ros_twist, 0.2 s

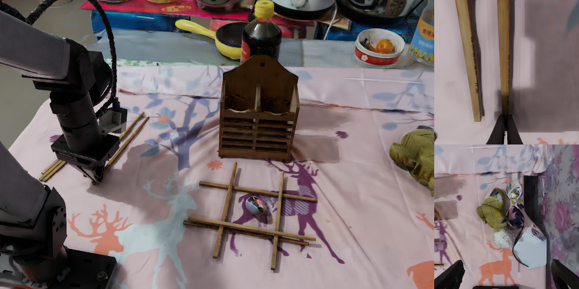R 278 -354 297, 43 0 -90, 1 -100 0, 93. L 188 313 15, 0 -1 -100, -17 -99 1, 6. Camera -238 1 554, 71 14 -69, 19 -98 0

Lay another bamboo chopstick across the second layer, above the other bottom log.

right_twist: {linear: {x: 0.000, y: 0.000, z: 0.000}, angular: {x: 0.00, y: 0.00, z: 0.00}}
right_gripper: {position: 0.093}
left_twist: {linear: {x: -0.067, y: -0.028, z: 0.093}, angular: {x: 0.01, y: -0.33, z: -0.66}}
left_gripper: {position: 0.000}
